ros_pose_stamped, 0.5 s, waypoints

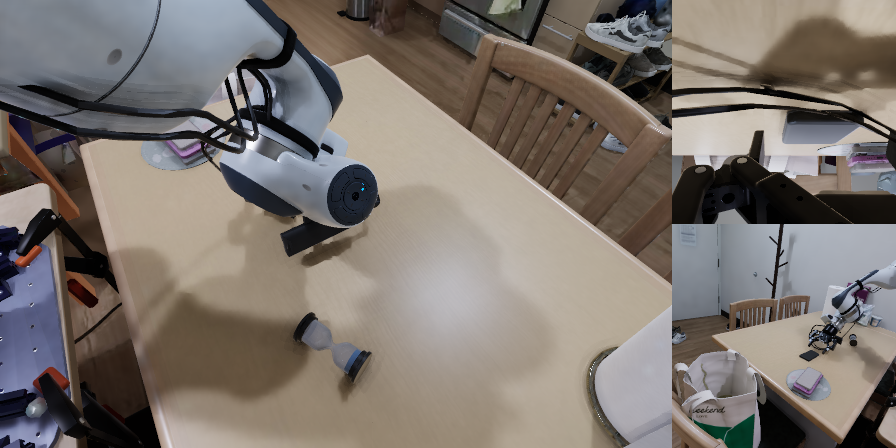R 529 93 21, -1 80 -60, -100 -1 0, 88. Camera 372 -423 533, 31 55 -78, 87 -49 -1
pose: {position: {x: 0.5288, y: 0.0925, z: 0.0212}, orientation: {x: -0.634, y: 0.631, z: 0.318, w: 0.315}}
gripper: {position: 0.0876}

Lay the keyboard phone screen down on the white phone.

pose: {position: {x: 0.5272, y: 0.1260, z: 0.0200}, orientation: {x: -0.702, y: 0.699, z: 0.100, w: 0.096}}
gripper: {position: 0.0874}
